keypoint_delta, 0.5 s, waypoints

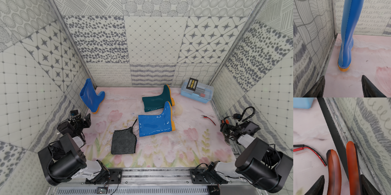R 581 732 326, 25 71 66, 93 0 -36, 59. L -431 673 380, -10 27 96, 99 -1 10, 61. Camera 801, 1 77 63, 100 -1 0

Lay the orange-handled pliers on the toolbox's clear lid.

R470407680545499486466500513 L500500500505500500496500499
